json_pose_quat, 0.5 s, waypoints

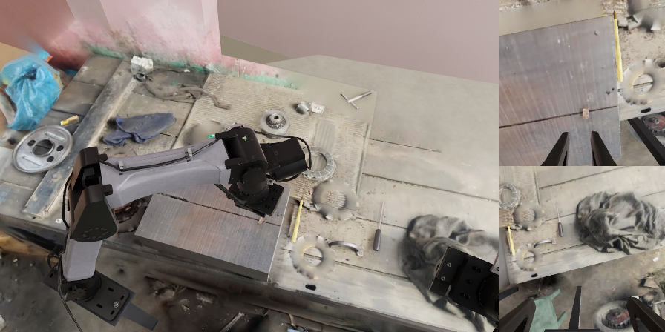R 273 -355 322, 48 1 -88, -1 -100 -2, 92. L 310 19 152, 12 -6 -99, 1 -100 6, 23. Camera 8 -110 861, 47 24 -85, 45 -89 0
{"right": {"position": [0.273, -0.355, 0.322], "rotation": [0.007, -0.969, 0.007, -0.246], "gripper": 0.092}, "left": {"position": [0.310, 0.019, 0.152], "rotation": [0.032, 0.998, 0.006, 0.061], "gripper": 0.023}}

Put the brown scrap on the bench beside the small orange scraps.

{"left": {"position": [0.309, 0.007, 0.131], "rotation": [0.013, 0.999, 0.009, 0.051], "gripper": 0.024}}
